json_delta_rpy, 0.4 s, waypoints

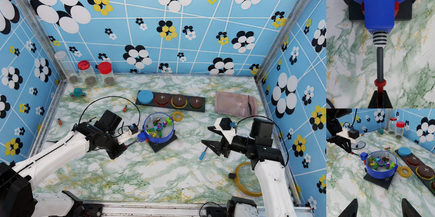R 247 -196 214, 44 83 -34, 88 -47 0, 58. L 238 144 92, 19 -27 -94, -81 -59 0, 7. Camera -93 -31 884, 56 1 -83, 2 -100 1

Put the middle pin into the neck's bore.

{"right": {"position": {"x": 0.7, "y": 0.2, "z": 0.2}, "rotation": {"roll": 0.2, "pitch": 0.2, "yaw": 0.0}, "grip": 0.62}, "left": {"position": {"x": 4.3, "y": -6.4, "z": 0.1}, "rotation": {"roll": -0.2, "pitch": 0.0, "yaw": -0.2}, "grip": 0.00}}
